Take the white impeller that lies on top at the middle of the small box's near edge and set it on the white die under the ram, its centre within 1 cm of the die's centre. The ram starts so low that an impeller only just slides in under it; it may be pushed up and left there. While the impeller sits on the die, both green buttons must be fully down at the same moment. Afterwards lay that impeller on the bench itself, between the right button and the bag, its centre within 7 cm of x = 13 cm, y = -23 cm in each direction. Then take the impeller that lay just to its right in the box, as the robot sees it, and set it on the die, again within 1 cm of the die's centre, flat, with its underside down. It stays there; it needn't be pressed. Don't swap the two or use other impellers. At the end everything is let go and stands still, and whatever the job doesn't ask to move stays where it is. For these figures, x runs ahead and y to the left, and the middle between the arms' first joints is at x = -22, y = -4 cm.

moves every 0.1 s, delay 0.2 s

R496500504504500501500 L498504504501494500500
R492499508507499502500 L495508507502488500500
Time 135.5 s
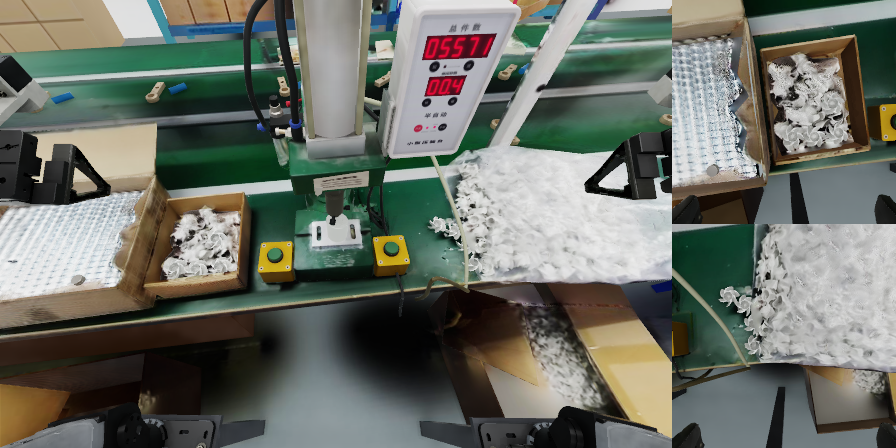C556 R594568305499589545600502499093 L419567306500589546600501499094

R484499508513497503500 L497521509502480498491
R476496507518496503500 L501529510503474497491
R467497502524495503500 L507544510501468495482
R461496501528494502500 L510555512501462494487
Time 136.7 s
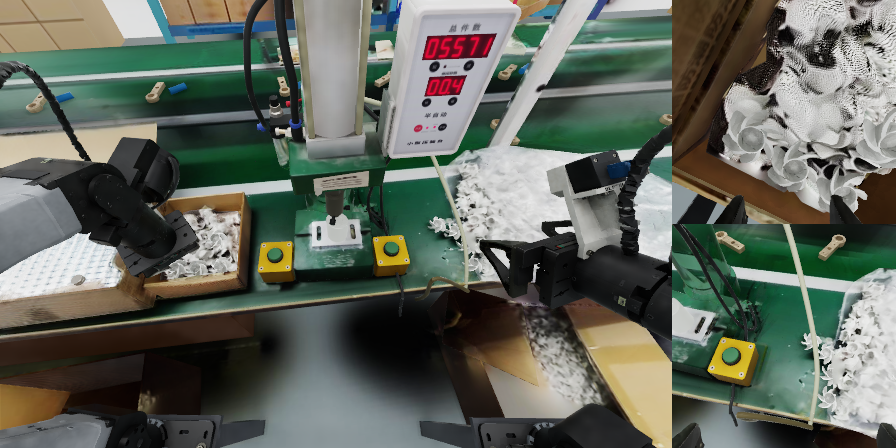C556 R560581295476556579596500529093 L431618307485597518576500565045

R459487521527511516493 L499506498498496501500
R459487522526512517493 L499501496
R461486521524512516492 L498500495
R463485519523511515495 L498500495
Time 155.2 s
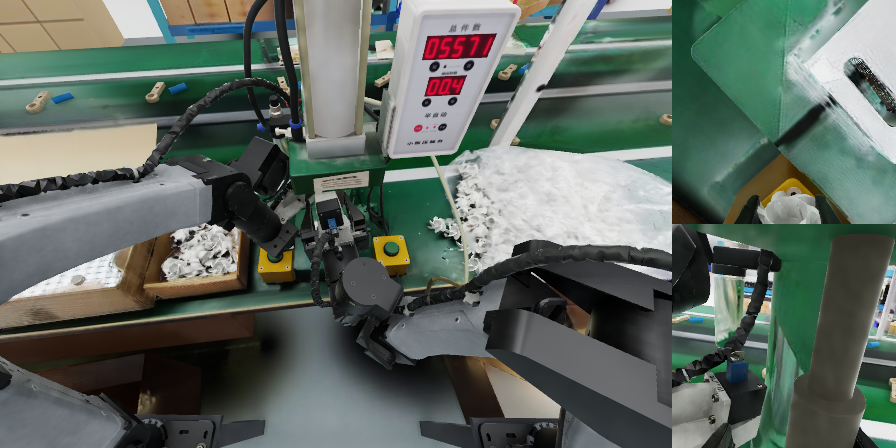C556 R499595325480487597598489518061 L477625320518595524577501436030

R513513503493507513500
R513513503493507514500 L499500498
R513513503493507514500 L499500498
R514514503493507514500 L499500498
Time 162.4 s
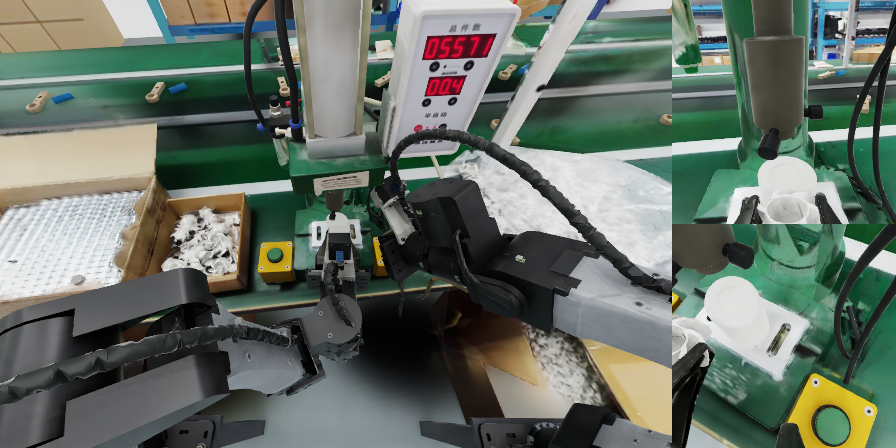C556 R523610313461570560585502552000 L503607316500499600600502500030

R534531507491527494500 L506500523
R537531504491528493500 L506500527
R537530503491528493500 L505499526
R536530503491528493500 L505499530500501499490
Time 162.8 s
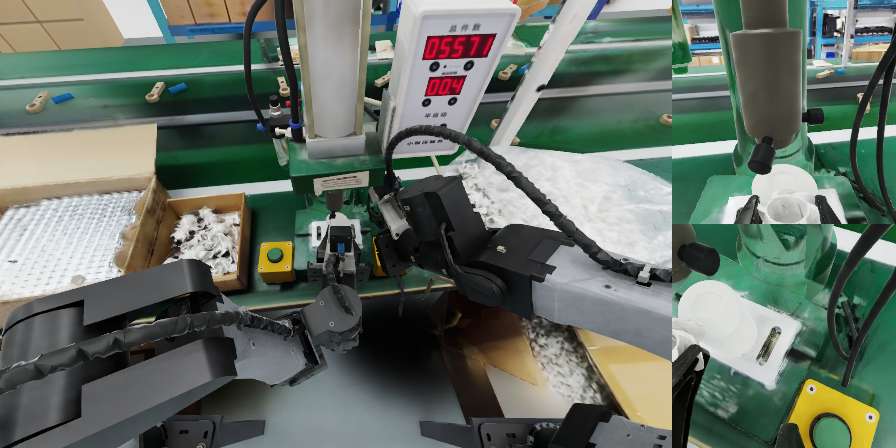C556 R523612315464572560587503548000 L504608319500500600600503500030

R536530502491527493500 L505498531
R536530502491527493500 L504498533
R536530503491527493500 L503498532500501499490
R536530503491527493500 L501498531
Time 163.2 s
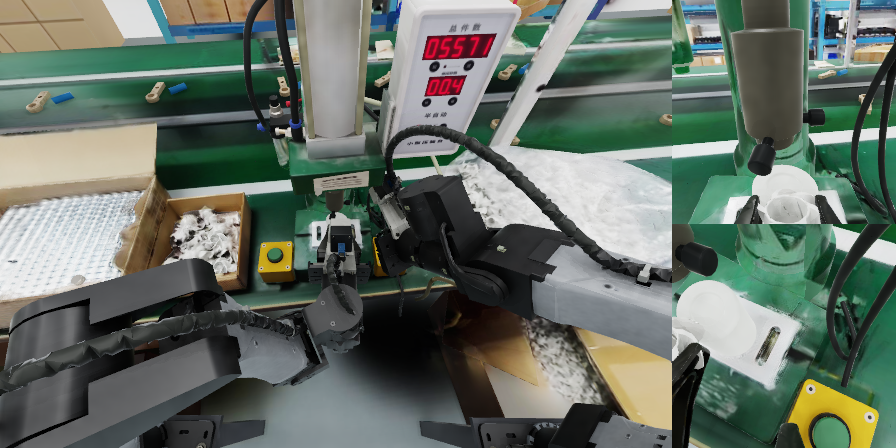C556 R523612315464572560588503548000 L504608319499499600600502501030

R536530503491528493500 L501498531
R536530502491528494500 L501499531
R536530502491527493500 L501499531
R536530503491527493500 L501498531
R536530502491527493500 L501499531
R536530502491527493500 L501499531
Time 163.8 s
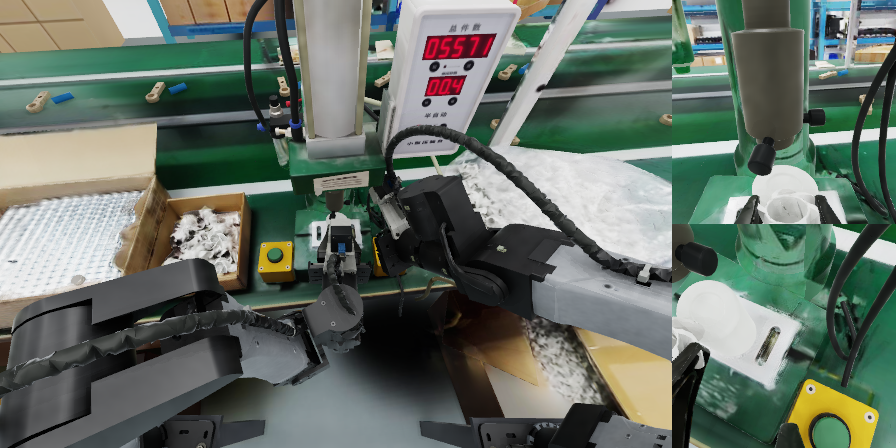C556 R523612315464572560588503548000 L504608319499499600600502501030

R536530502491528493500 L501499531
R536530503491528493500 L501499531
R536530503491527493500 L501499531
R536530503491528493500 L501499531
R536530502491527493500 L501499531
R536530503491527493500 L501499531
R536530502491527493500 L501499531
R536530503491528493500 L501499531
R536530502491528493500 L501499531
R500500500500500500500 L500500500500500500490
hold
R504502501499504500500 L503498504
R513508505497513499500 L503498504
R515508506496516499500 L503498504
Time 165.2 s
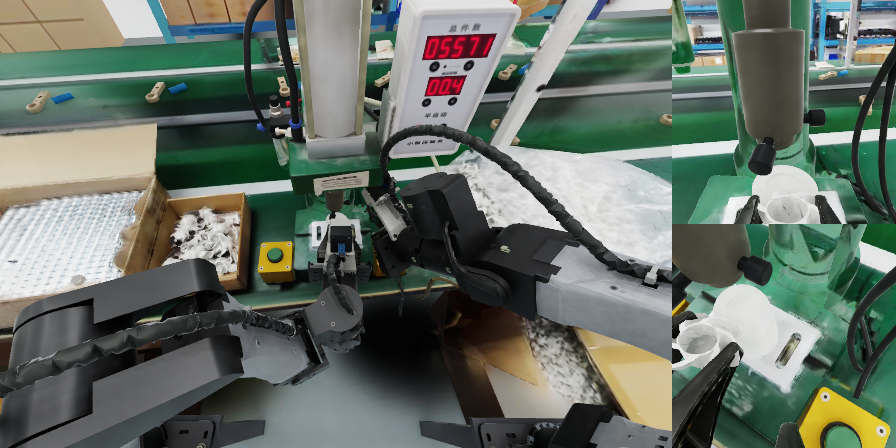C556 R520610314457570557581502558000 L504608319499499600600502501030

R514508506496517500500 L503498504
R514508506496517500500 L503498504
R515508507496518500500 L503498504
R515508507497518500500 L503498504
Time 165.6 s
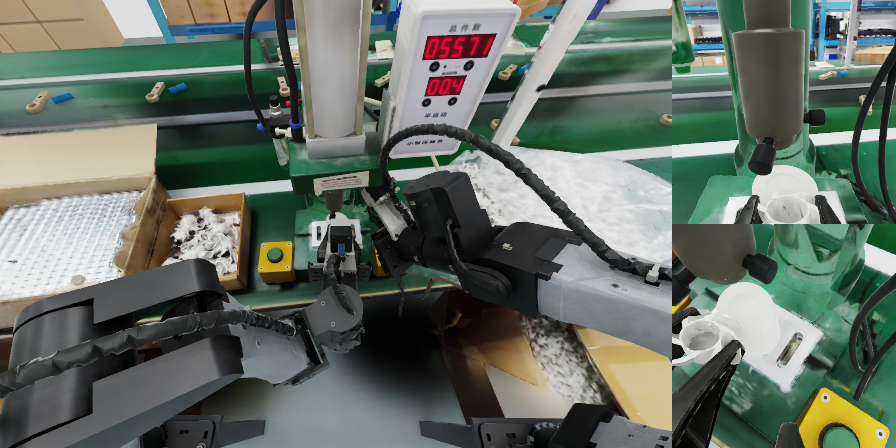C556 R521610314456570556580502560000 L504608319499499600600502501030

R515508507497518499500 L503498504
R515508507497518499500 L503498504
R515508507497518499500 L503498504
R515508507497518499500 L503498504
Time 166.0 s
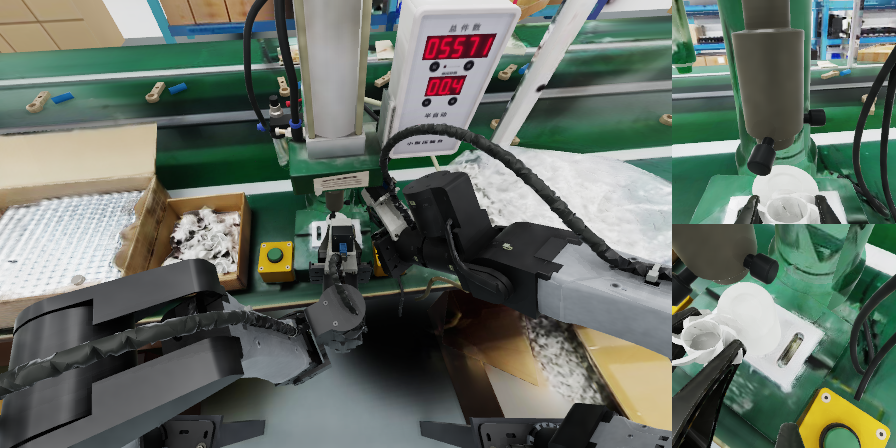C556 R520610314456570556580502560000 L504608319497499600600503503030

R515510507497518500500 L502499504
R514512507497517500500 L502499504500501501490
R514514507498517501500 L502498503
R514517507498516501500 L502497503
R515520506497517500500 L502496503
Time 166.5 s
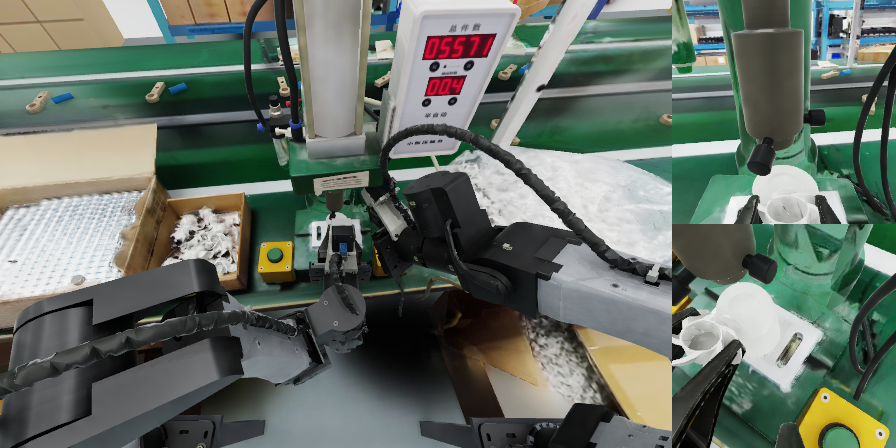C556 R521610314456570556580502560000 L504608319497499600600503503030

R517524505496517500500 L502495503
R519526504495517499500 L502494503500501500490
R521529503494517498500 L503494503500501499490
R522528502492518497500 L503494503
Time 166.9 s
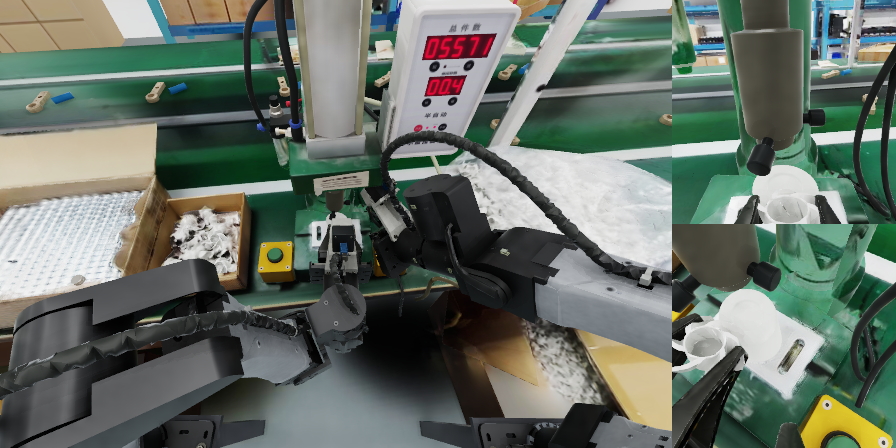C556 R520610314454567558580502561000 L504608319497499600600503503030

R523528501491518497500 L502494503
R523527501491519497500 L503494503
R523527501490519497500 L502494503
R523527501490519497500 L503494503
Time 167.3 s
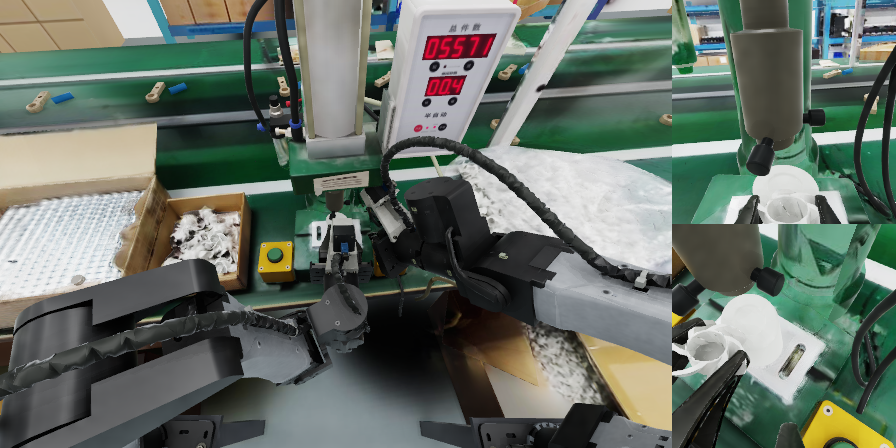C556 R519610315453566559579501561000 L504608319497499600600503504030

R523527501490519497500 L503494503
R523527501490519497500 L502494503
R523527501491519497500 L502494503
R522527501491518497500 L503494503
R521523500492516497500 L503494503
R519518501493515498500 L503494503
R518516501493515498500 L503494503
R518516501493515498500 L502494503
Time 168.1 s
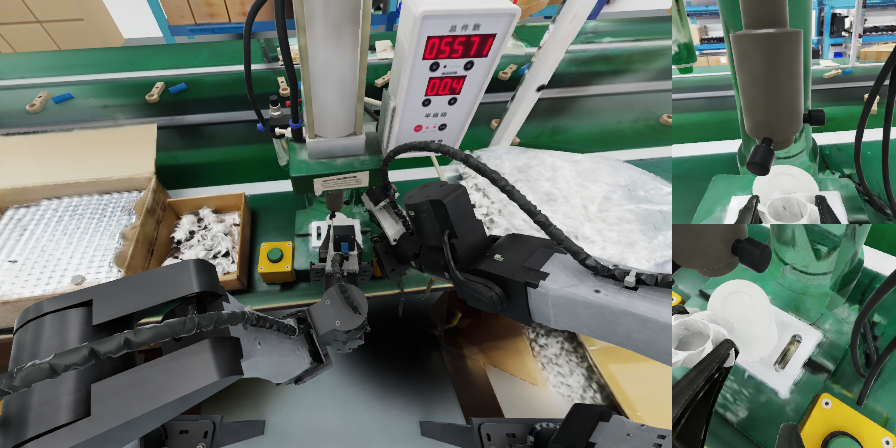C556 R520613315456568559581502559000 L504608319496499600600503504030

R518516501493515498500 L502494503
R518515502494515498500 L503494503501502498490
R518515502494515499500 L503494503501502498490
R516513502495514499500 L502494503
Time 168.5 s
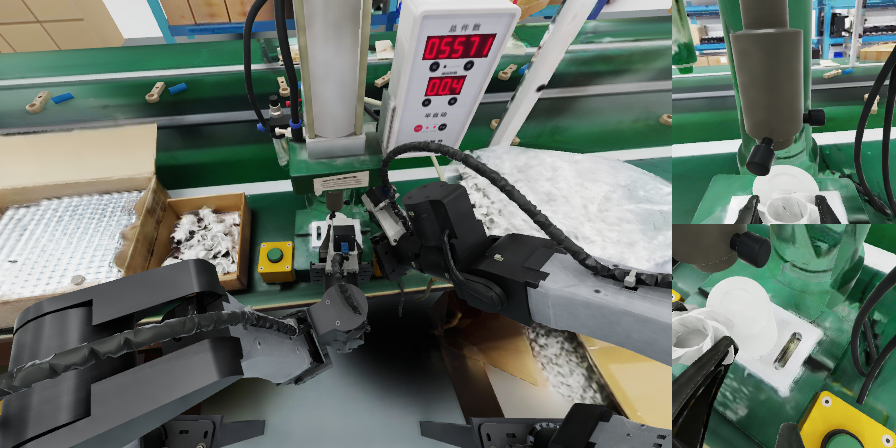C556 R521614314456568559581502558000 L504608319496499600600503504030

R514512502495513499500 L502494503
R514512502495512499500 L503494503501502498490
R514512502495512500500 L503494503
R513510502495512500500 L502494503
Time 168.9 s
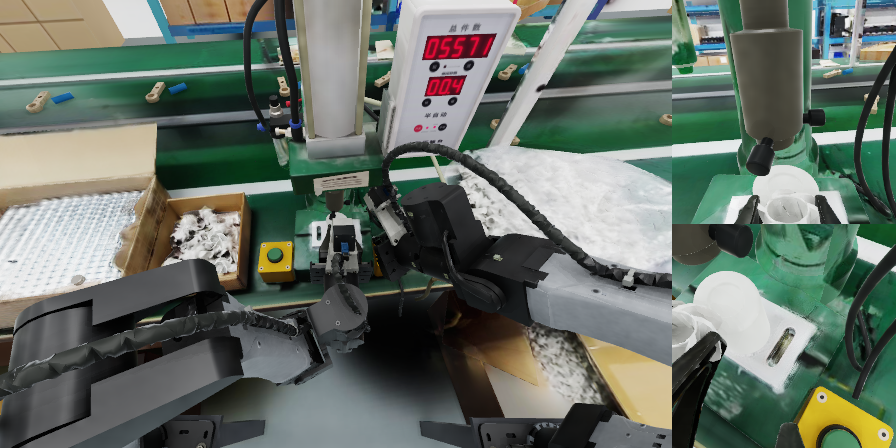C556 R522614314458569559582501557000 L504608319496499600600503504030

R513510502496512500500 L502494503
R513510502496512500500 L502494503
R513510502496512500500 L502494503
R513510502496511500500 L502494503
R513510502496511500500 L503494503
R513510502496511500500 L503494503
R513510502496511500500 L503494503
R513510502496511500500 L503494503
R511509501496510500500 L503494503
R508506501497508500500 L503494503
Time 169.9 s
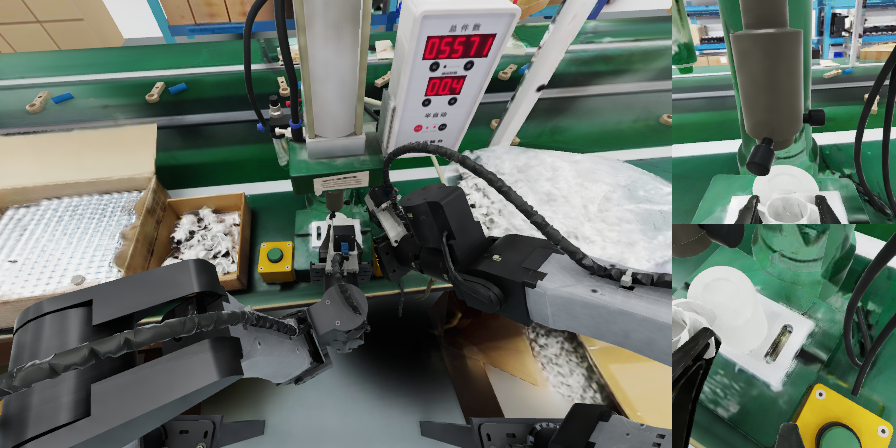C556 R522615314460570559583502555000 L504608319496499600600503504030

R505504500498506501500 L503494503
R503502500498504501500 L503494503
R502502500498504501500 L503494503
R502501501499503501500 L503494503
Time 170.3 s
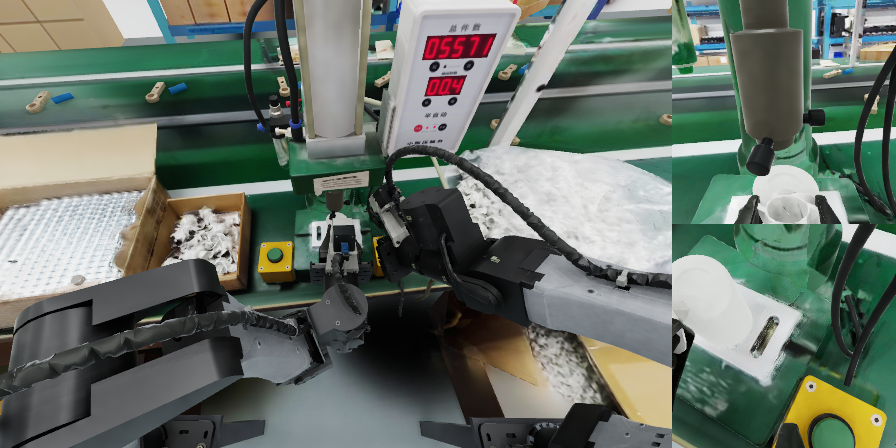C556 R524617314463571560586502551000 L504608319496499600600503504030

R502500501499503501500 L503494503
R502500501499503501500 L503494503
R501500501499503501500 L503494503
R506501501498506500500 L500494500
R511502502496510498500 L497494499501500498490
R516503502495512497500 L497494496
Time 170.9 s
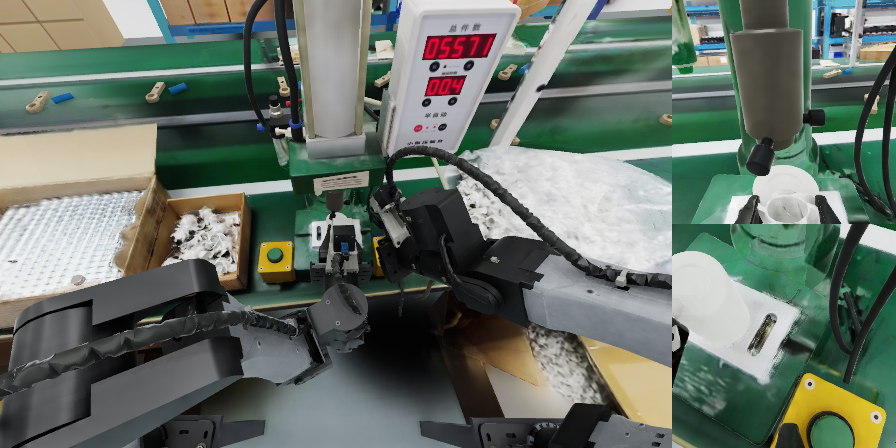C556 R524617314464572560587502550000 L504608319496499600600503504030

R518503502494514497500 L497494493
R516499504496514498500 L497495491500501500490
R513496505497513498500 L497496489
R509495505498510499500 L499494489
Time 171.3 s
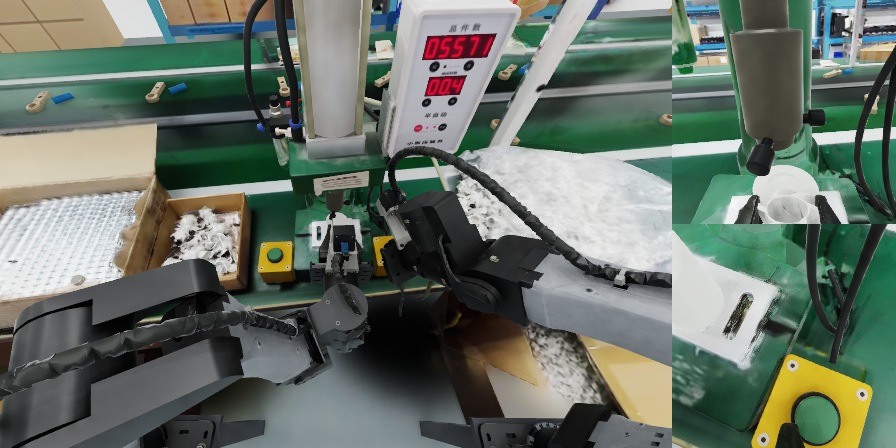C556 R528620313472576559590501543000 L504608319496499600600503504030

R505494505499507500500 L499494490
R501494504500504501500 L500494492500500499490
R499494505501502502500 L500494492500501498490
R498494505501502502500 L500494492
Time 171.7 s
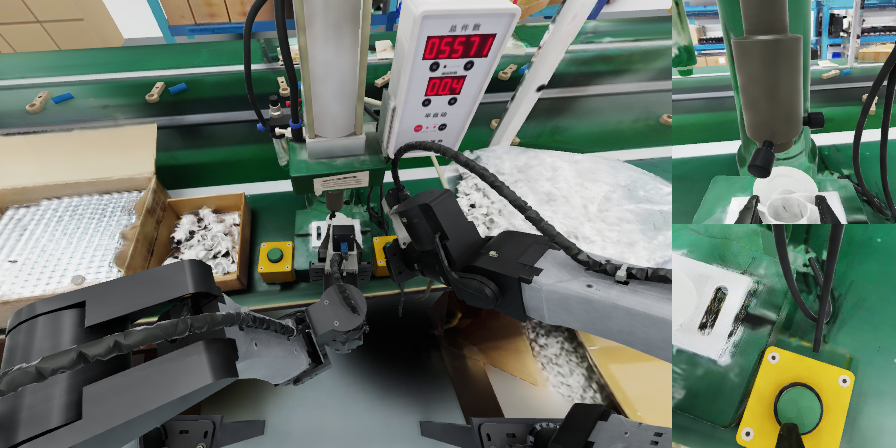C556 R531620313478578558593499537000 L504607319497499600600503503030

R498494505501502502500 L499493492
R498494505501502502500 L499494492
R498493505501502502500 L498495492
R498493505502502502500 L498496492
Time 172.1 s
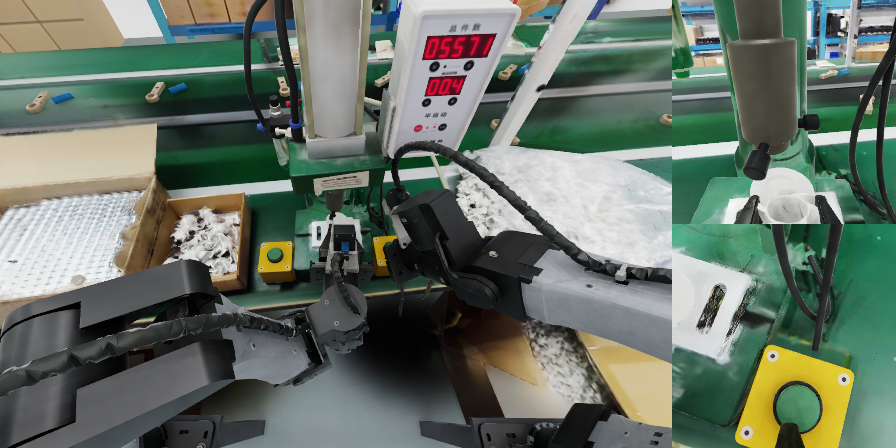C556 R531620313478578558593499537000 L504607319498500600600504502030

R498493505501502502500 L498496492
R498494505501502502500 L498496492
R498494505501502502500 L498496492
R499494505501502502500 L498496492
R499494505501502502500 L497497493
R499493504502502502500 L496499496
R499493505502502502500 L496501499
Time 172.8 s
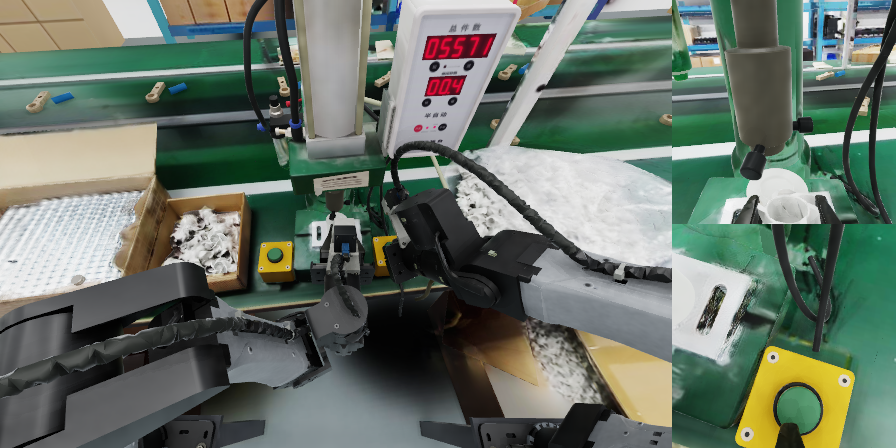C556 R531620313478578558593499537000 L505606318500499600600502500030

R499493505502502502500 L497501500
R499493505502502502500 L498501500
R499493505502502502500 L498501500
R499493505501502502500 L498501500
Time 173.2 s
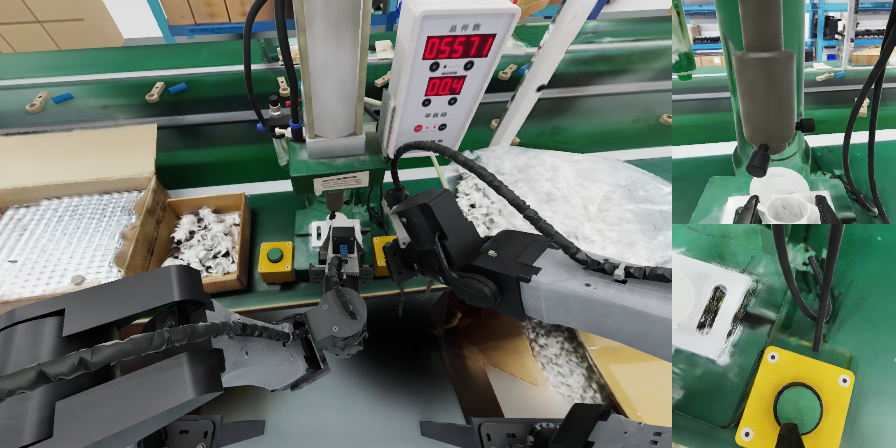C556 R531620313478578558593499537000 L505605317499499600600501501030

R499494504501502502500 L498501500
R499494504501502502500 L498501500
R500497503
R500497502
R500497502
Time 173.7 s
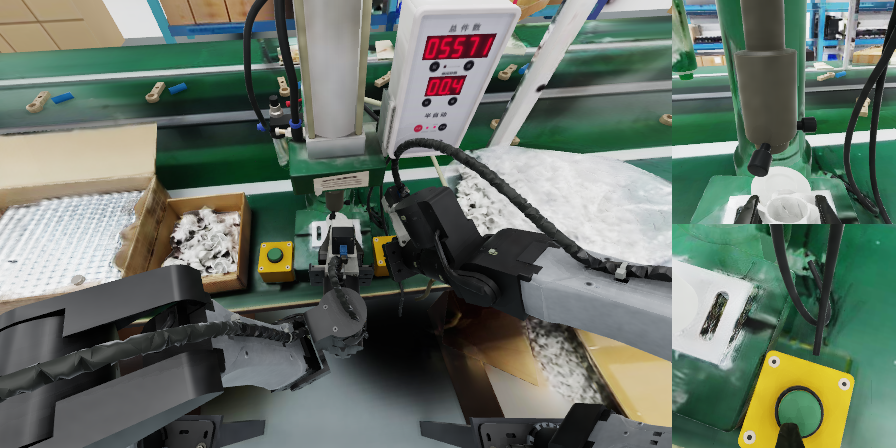C556 R530619314477578559593500536000 L505606317499499600600502501030

R500497502
R500497502
R500497502
R500497502
R500497502
R500497502
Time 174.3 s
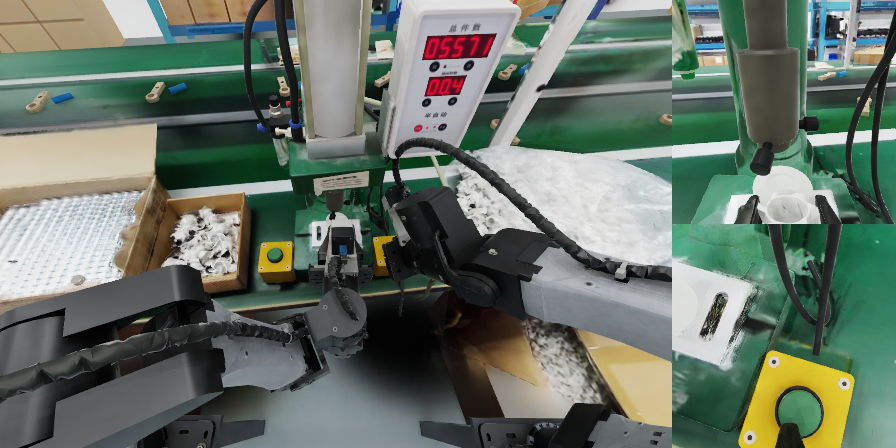C556 R530619314477578559594500535000 L504606317499499600600502501030

hold
hold
hold
hold
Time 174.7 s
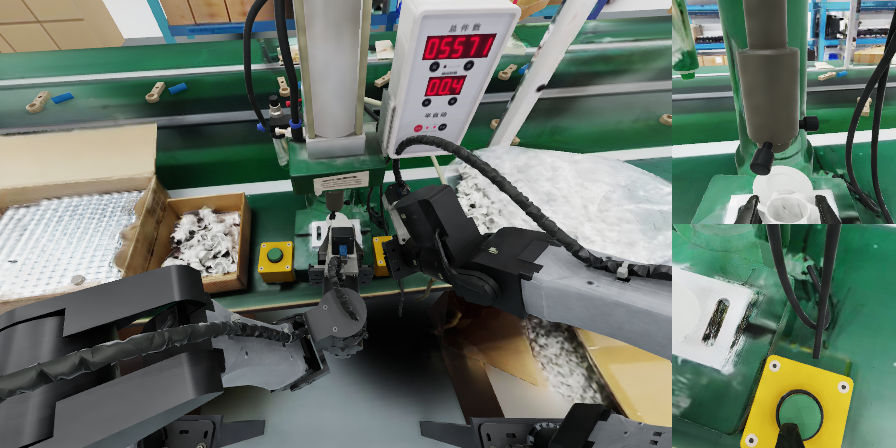C556 R530619315477577559594501535000 L504606317499499600600502501030

L503500503500501501490
L505500505500502501490
L506500510
L506500515
L504500522501502499490
L504501525
L505503522501502499490
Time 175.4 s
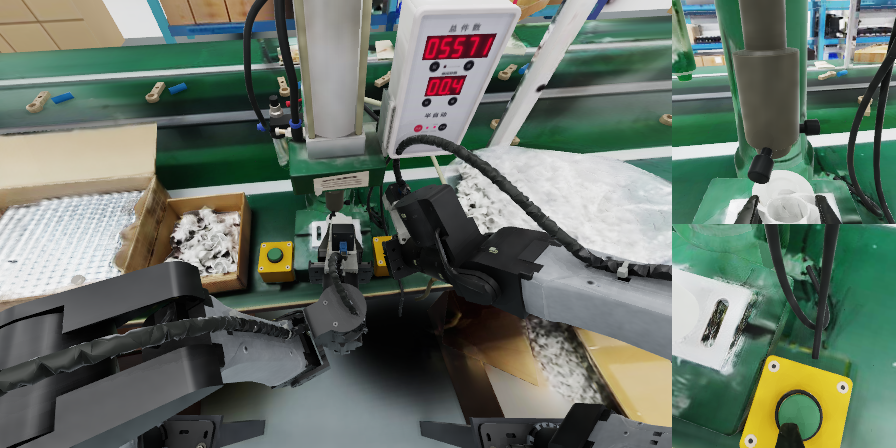C556 R530619315477577559594501535000 L504605319499500600600502501030

L507504519501502498490
L508508514
L507508512
L506509509500502501490
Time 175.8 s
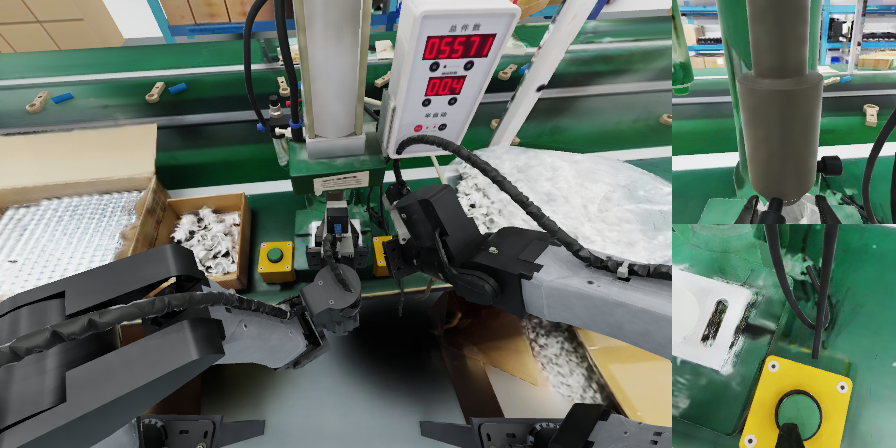C556 R530619315477577559594501535000 L503604325498499600600500502030

L504510506500501501490
L504510504
L504509503500500501490
L504507503
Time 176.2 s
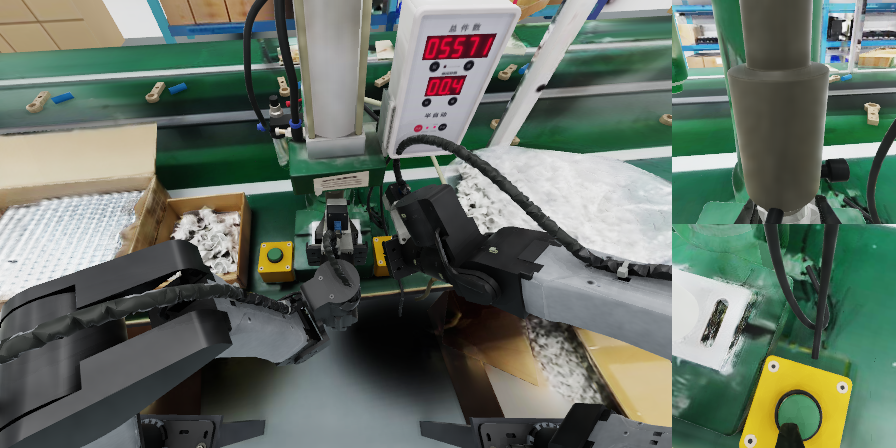C556 R530619315477577559594501535000 L503606326498499600600501502030

L503507503
L504507503
L504507503
L504506503
L504506503
L503507503
L503507503
L504506503
L504506503
L503507503
L503507503
L504506503
L505505504501501499490
L506503505
L507504505501501498490
L508505506
L508508506
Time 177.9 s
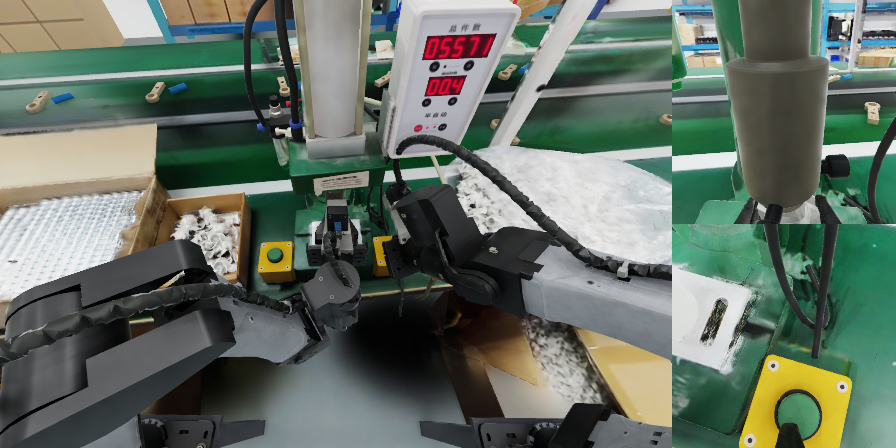C556 R530619315477577559594501535000 L503606327498499600600501502030

L507510506
L505511505500501500490
L504512504500500501490
L503513504499500502490
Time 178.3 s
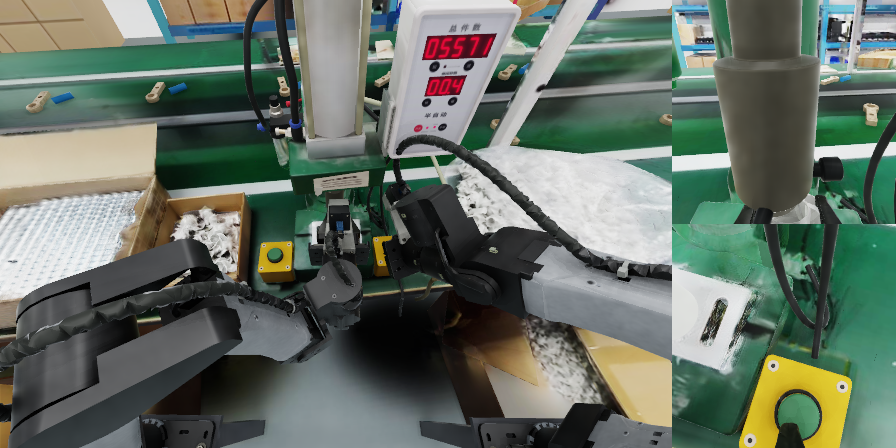C556 R530619315477577559594501535000 L504606327498498600600500502030

L503513503499500503490
L503513503498501503490
L503513503498501503490
L503513503498501503490
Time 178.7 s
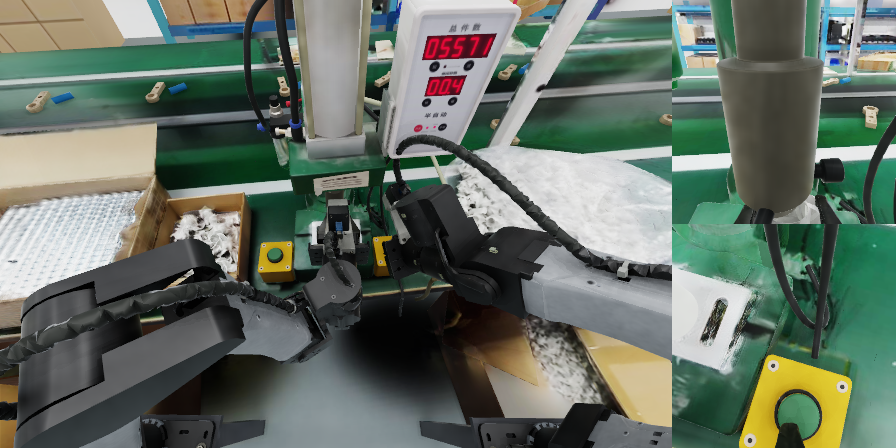C556 R530619315477577559594501535000 L504606327498498600600499502030

L503513503498501504490
L503513503498501504490
L503513503498501504490
L503513503498501503490
L503513503498501503490
L503513503498501503490
L503513503498501504490
L503513503498501504490
L503513503498501504490
L503513503498501504490
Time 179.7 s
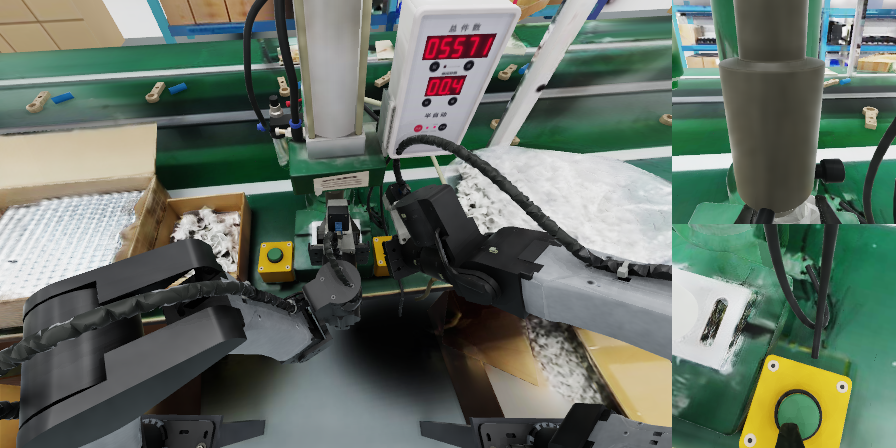C556 R530619315477577559594501535000 L504606327498497600600498502030

L503513503498501504509
L503514503497501505500
L504514503497501505500
L504513503497501506500
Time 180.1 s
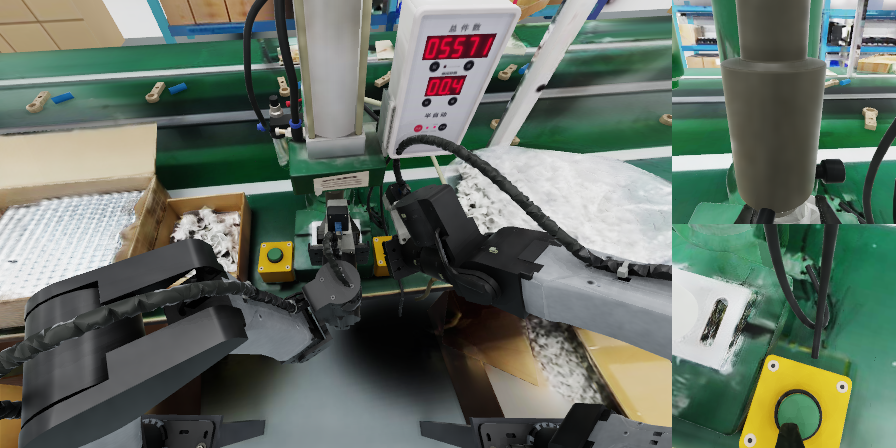C556 R530619315477577559594501535000 L504606327498497600600498502030

L503512503497501506514
L504511503497501506506
L501510502497500505528
L498508500498499504523
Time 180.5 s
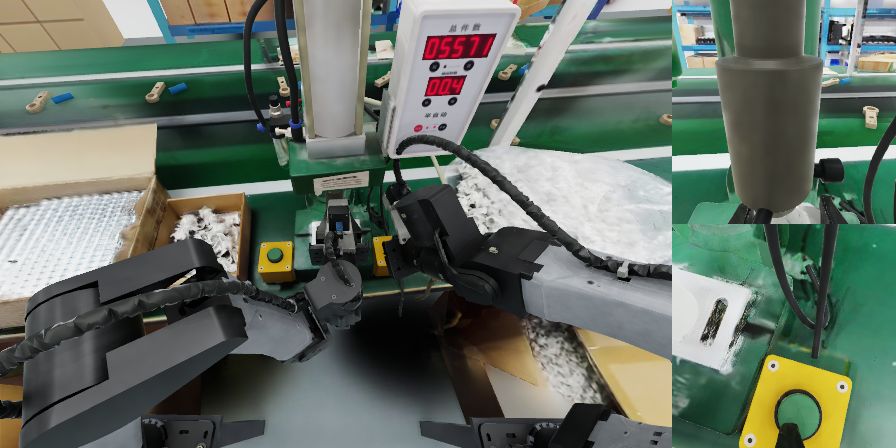C556 R530619315477577559594501535000 L504606327498498600600499502038

L497504496499499501515
L496498492501498497500
L496501481500498499500
L495502473498498500500
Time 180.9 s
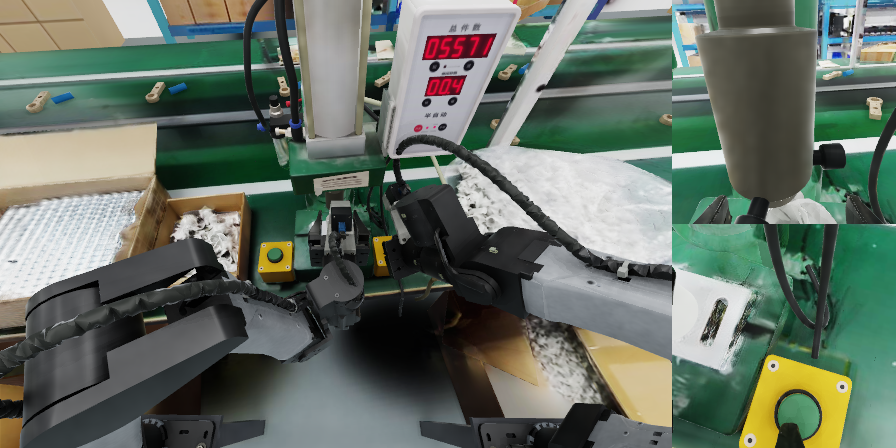C556 R530619315477577559594501535000 L503608327497500600600503503063

L495503465496500501500
L493500463494502501500
L488499470490504500489
L485504476486506501489
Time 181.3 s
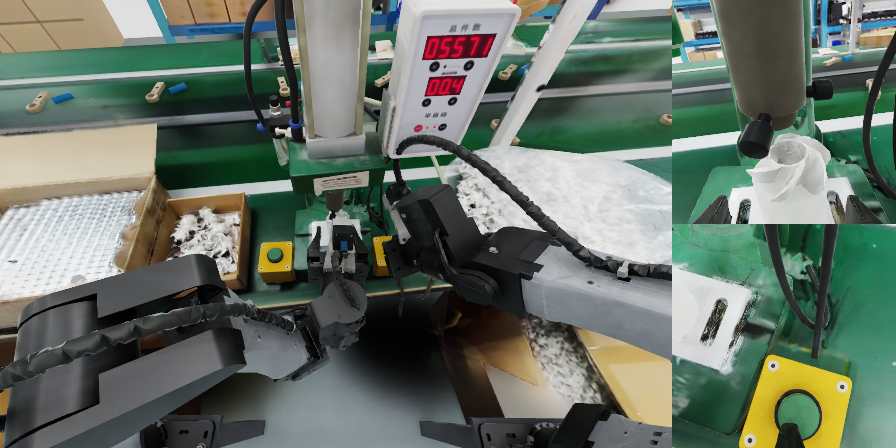C556 R530619315477577559594501535000 L503612319499504600600508501063

L479509483481507502484
L476516486477509504490
L470519486472510506484
L465522485469511507489
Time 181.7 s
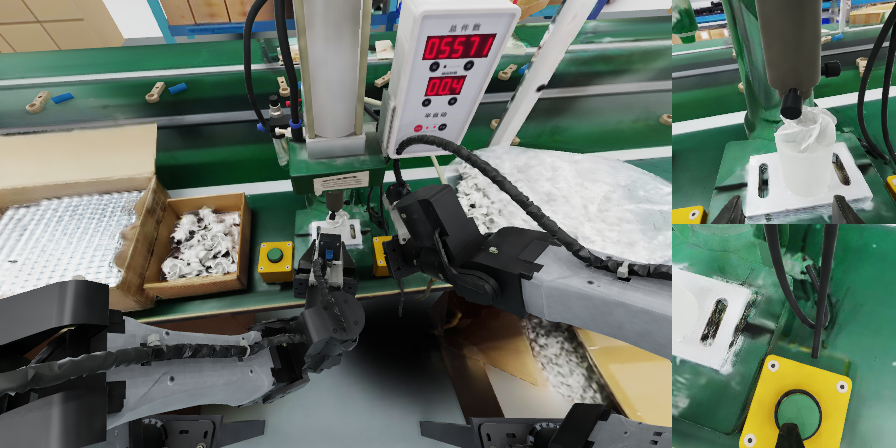C556 R530619315477577559594501535000 L498611312505517598599508493046

R500501500 L465518483467514507484
R500502499500498500500 L467514481466516507490
R500503499 L468516482465518507485
R500504499 L471516484464520507489
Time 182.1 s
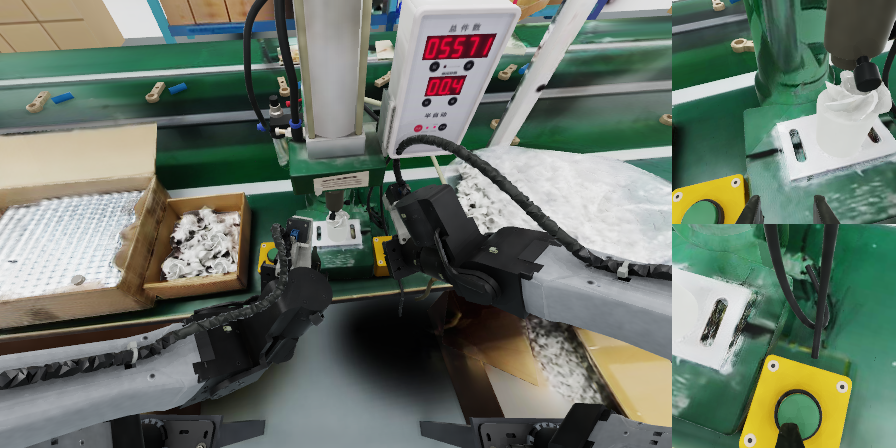C556 R530619315477577559594501535000 L488612310513542590598507482027

R499505499500497500500 L477517493468519506487
R499506499500496500500 L483516500471519505493
R500509500500496500500 L493515507480516504491
R500512500500496500500 L501513514487513502500
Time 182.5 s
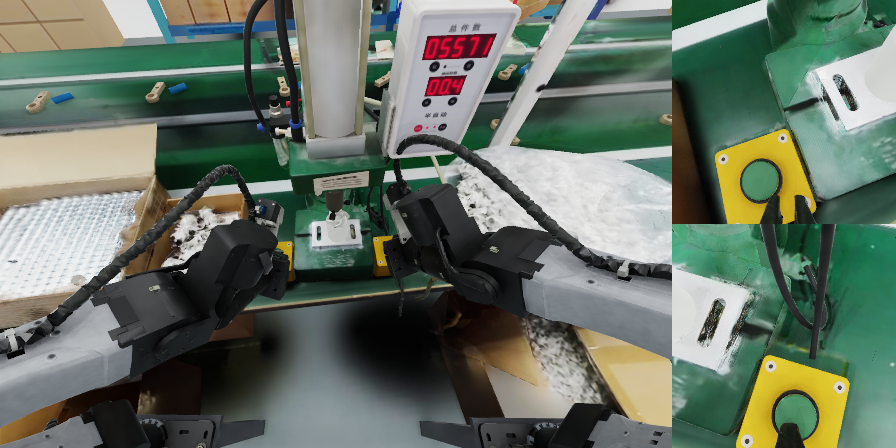C556 R531619315478577559594500535000 L475616309519570569595503470007

R500516499500497500500 L504516509493509501500
R500520498500498499500 L503516505498505500500
R500522496499499500500 L501511504501502500500
R501525495 L499511503502499500500
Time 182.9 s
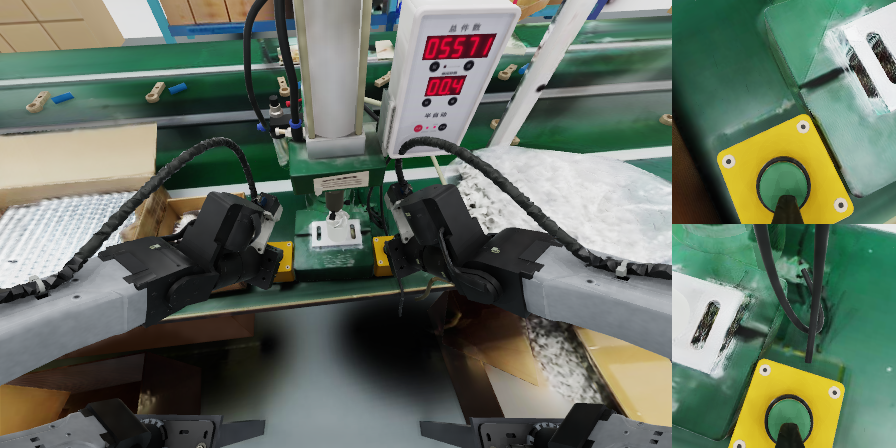C556 R531619316477576560593500536000 L472623311521582554593500462000

R501524494 L498511501
R501521494498500499500 L497512498
R500517495 L496512496499500502500
R501516494497499498500 L496511495497500503500
